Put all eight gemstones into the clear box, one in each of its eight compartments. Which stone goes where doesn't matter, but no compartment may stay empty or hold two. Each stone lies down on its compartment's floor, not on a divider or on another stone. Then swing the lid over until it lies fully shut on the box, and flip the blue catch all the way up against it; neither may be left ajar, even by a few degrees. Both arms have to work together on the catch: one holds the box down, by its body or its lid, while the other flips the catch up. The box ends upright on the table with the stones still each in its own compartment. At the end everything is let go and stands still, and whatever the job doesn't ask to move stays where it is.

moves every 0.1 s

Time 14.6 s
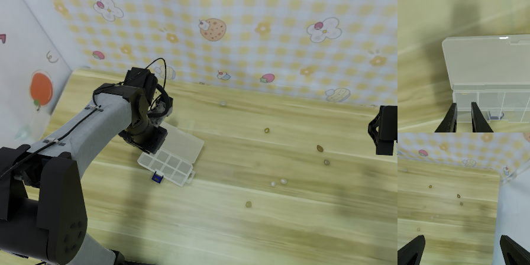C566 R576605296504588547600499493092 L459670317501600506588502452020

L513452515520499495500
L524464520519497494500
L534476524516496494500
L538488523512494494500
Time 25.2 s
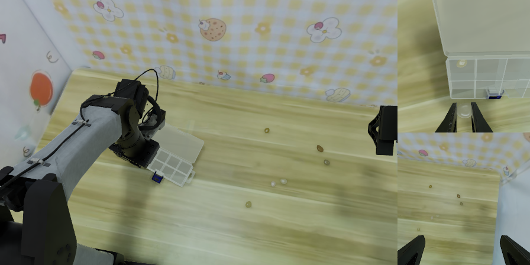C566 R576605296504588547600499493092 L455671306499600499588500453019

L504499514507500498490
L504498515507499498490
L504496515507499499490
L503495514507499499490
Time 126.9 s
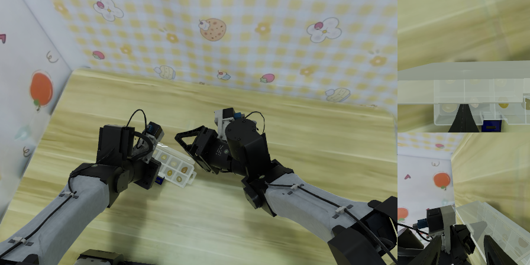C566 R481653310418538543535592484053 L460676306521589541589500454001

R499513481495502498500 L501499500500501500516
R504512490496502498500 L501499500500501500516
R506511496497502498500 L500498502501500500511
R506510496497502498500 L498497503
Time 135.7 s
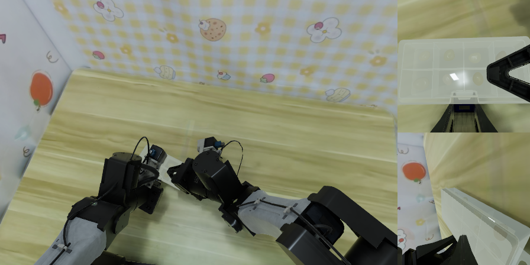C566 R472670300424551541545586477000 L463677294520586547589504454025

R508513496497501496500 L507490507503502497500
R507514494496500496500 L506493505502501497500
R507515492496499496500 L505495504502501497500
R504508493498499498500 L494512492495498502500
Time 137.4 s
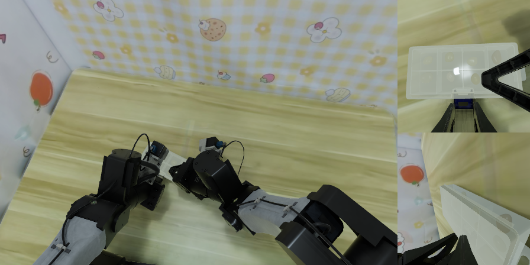C566 R473672300426552542546585476000 L465674296524584549588502453027

R504509493498499498500 L500499500500500500514
R504509493498499498500 L500499500500500500507
R504509493498499498500
R504509493498499498500
R505509493497499498500
R505510493497499498500 L494500491497500501500
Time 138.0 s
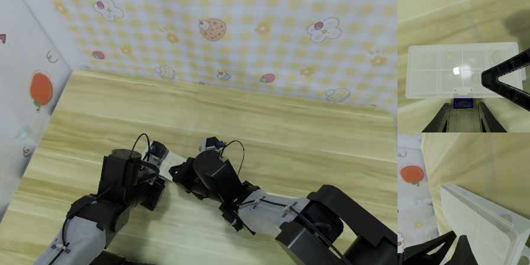C566 R473672300426552542546585476000 L465675295524585548588502453037

R504509493498499498500 L489500483494500501500
R504509493498499498500 L489497485496500501500
R504509493498499498500 L494497491498501500500
R504509493498499498500 L497501494499502500500
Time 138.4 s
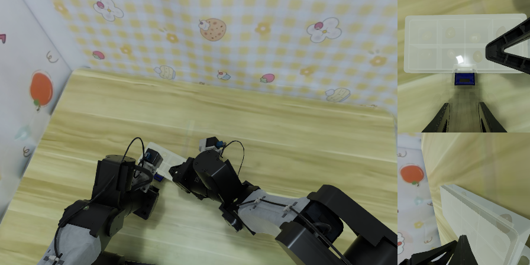C566 R473672300426552542546585476000 L461676289520589542589501455037

R505509493497499498500 L500504498
R505510493497499498500 L501507500
R504509493498499498500 L502507500
R504509493498499498500 L502504501
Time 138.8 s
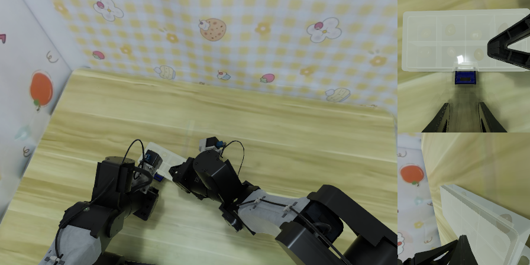C566 R473672300426552542546585476000 L460677289520588542589501455037

R504509493498499498500 L502501501
R504509493498499498500 L504501503500502499484
R505509492497499498500 L505501506501502499484
R505510492497499498500 L505501506501502499492
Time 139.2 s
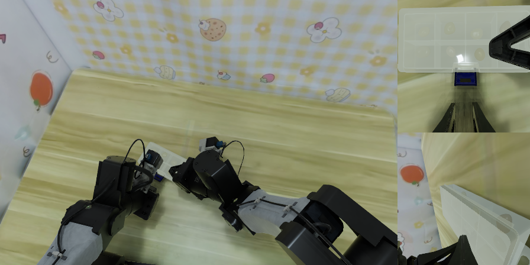C566 R473672300426552542546585476000 L460678289520589541589501455022

R504509493498499498500 L505500508501501499486
R504509493498499498500 L506499509501501499486
R505509493497499498500 L506498509502501498495
R505509493497499498500 L505496507
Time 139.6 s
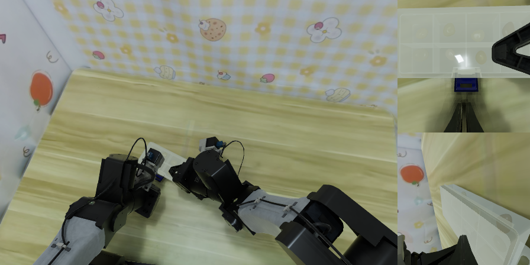C566 R473672300426552542546585476000 L461679291520589541589500455007

R504509493498499498500 L505496506
R504509493498499498500 L505496505
R504509493498499498500 L505496505
R504509493498499498500 L504496505
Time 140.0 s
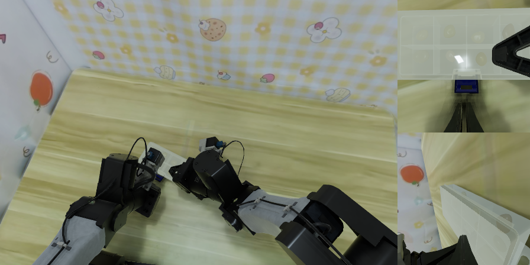C566 R473672300426552542546585476000 L461679291520589541589500455007

R505509493498499498500 L504496504
R505509493497499498500 L504496503
R505510492497499498500 L503497503
R504509493498499498500 L502497502
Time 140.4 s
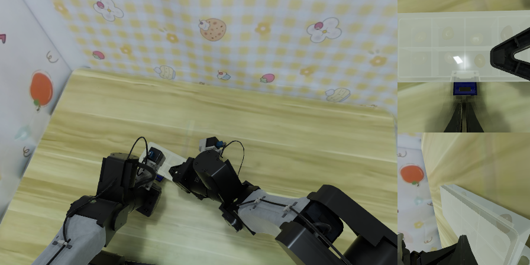C566 R473672300426552542546585476000 L462679291521589541589500454007

R504509493498499498500 L501497502
R505509493498499498500 L501497502
R505509493497499498500 L500498502
R505510492497499498500 L500498502
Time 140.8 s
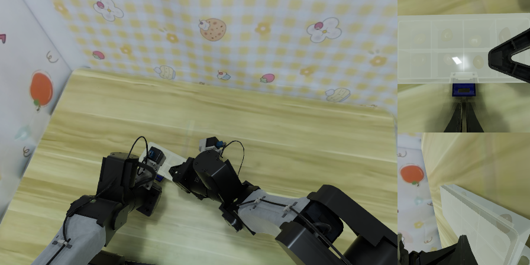C566 R473672300426552542546585476000 L462679292522589541589499454007

R504509493498499498500
R504509493498499498500
R504509493498499498500
R505509493497499498500
R505510493497499498500 L502500504
R504509493498499498500 L505500508500501501500
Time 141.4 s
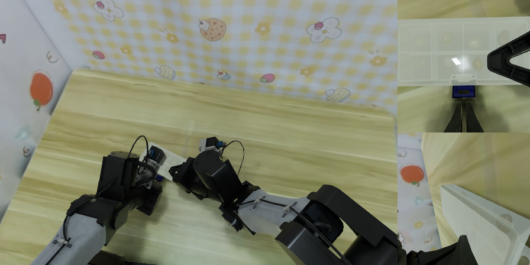C566 R473672300426552542546585476000 L463679292522588541589499453007

R504509493498499498500 L504500507
R504509493498499498500 L502497506
R504509493497499498500 L502494507
R505509492497499498500 L502491509
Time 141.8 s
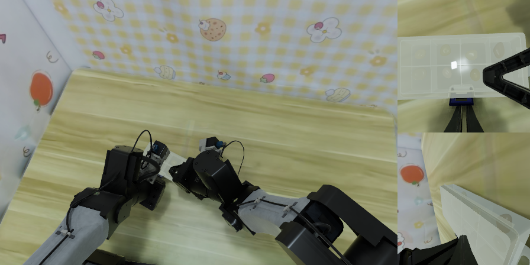C566 R473672300426552542546585476000 L465677295523588541588499452007

R504509493498499498500 L501493507
R504509493498499498500 L499496504
R504509493498499498500 L499496504
R504509493498499498500 L499497504
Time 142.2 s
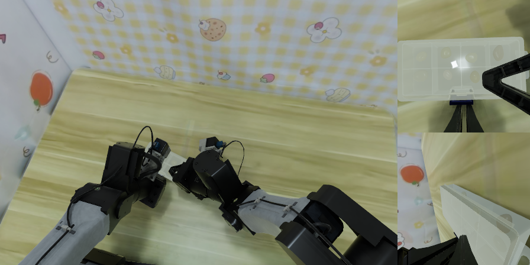C566 R473672300426552542546585476000 L465676295523589540588499453007

R505509492497499498500 L499497504
R504509493498499498500 L499497504
R504509493498499498500 L499497504
R504509493498499498500 L499497504
R504509493498499498500 L500497504
R504509493498499498500 L500497503
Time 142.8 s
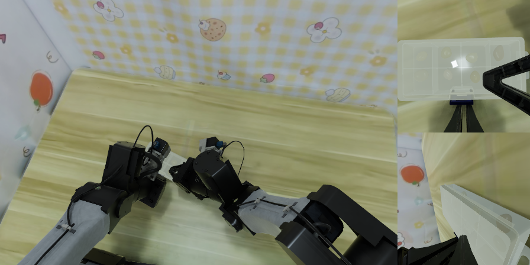C566 R473672300426552542546585476000 L465676296522589540588499453007

R504508493498499498500 L500497503
R504509493497498498500 L500498503
R504509493497498498500 L500498503
R504508493498498498500 L500498502
R504509493498499498500 L500498502
R504509493498499498500 L500498502
R504509493497498498500 L500498502
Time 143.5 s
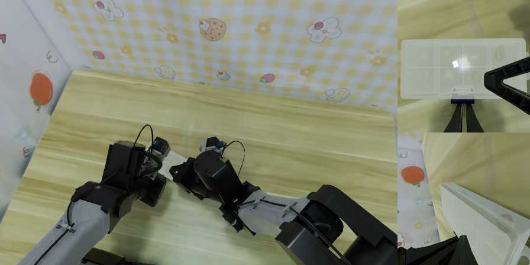C566 R473672301426552542546585476000 L465676296522589540588500453007

R503509492497498498500
R503508492497498498500
R503509493497498498500
R503508493497499498500
R502496495500499500500 L495496491
R501485496502499502500 L489493482
R503474495504498504514 L485477483500500500533
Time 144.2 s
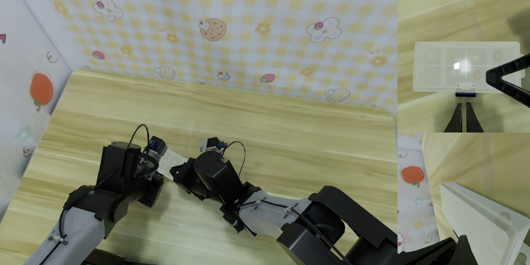C566 R474671300426552542546585476003 L463671295521587544589501455016

R504463495505498506509 L483469484497501500533
R512457492505498506526 L485463491497503500540
R519452491506499506521 L488462495498504499531
R519450492507499506534 L494481493497505500517
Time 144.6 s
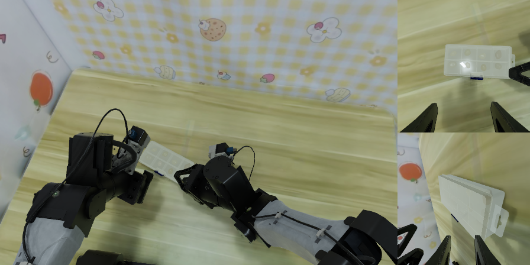C566 R481668293428556540549583473037 L457655295520587546590502457068

R514451498509499507524 L500498491496505500500
R506447503511498509511 L502511487494505500500
R503449505511498510500 L501513487494504499500
R499454507510498510500 L501513488494503499500
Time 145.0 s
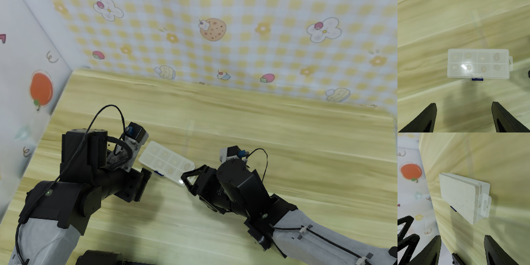C566 R486664291428557540550582472054 L457653296521586546589503455069

R498457507510498509516 L501513488494503499500
R498458506510498509516 L501512489494502500500
R499456506510499509507 L501511491495501500500
R499456506510499509500 L500510493496500500500
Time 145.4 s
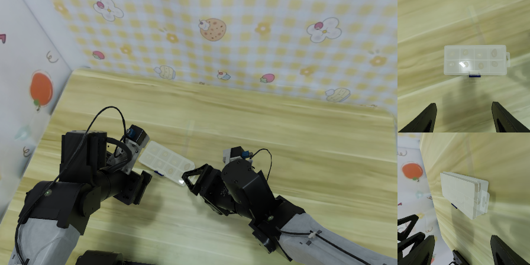C566 R488663289428557539549582472069 L457654294522587543588501453069

R500456507511499509500 L500510495497500500500
R500457507511499509500 L500507496
R498459507510498508500 L500504498
R495461508510498508500
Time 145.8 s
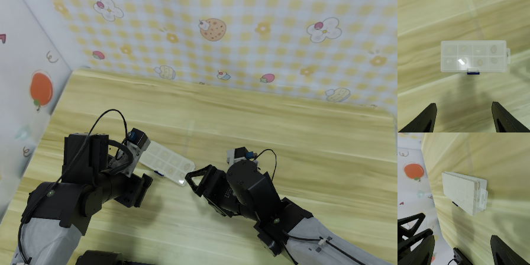C566 R490661289428557539550582472069 L457656293522588541588500453069

R494461510510498509500
R493461510511499509500
R493461510511499509500
R493461510511499509500
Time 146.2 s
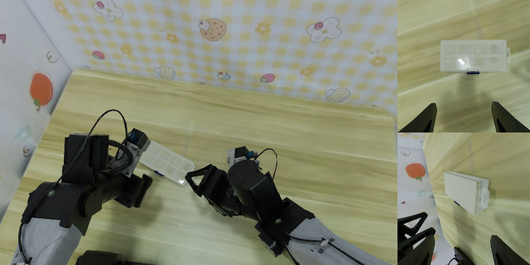C566 R490659289426555540548584474069 L457657293522589541588500453069

R494466509509499508500
R495476507506499505500
R495484506504499503500
R495487506504500502500
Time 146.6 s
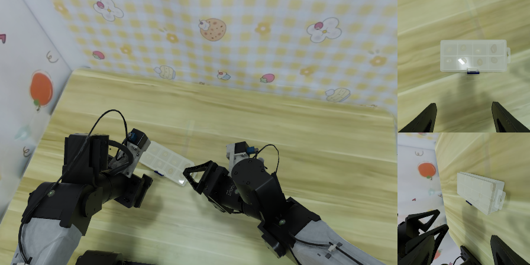C566 R489654290424549542544587478069 L457657292522589541588500453069

R497490505503500502500
R499495503
R500498501
hold
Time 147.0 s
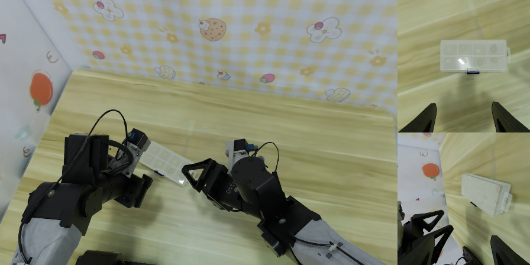C566 R488652291423548543543588480069 L457657292522589541588500453069

hold
hold
hold
hold
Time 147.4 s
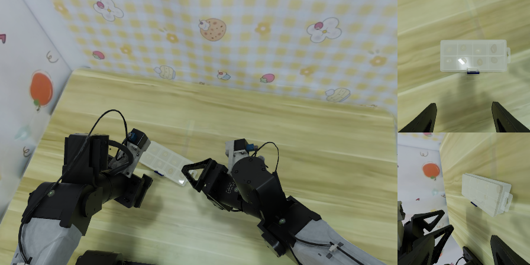C566 R488652291423548543543588480069 L457657292522589541588500453069

hold
hold
hold
hold
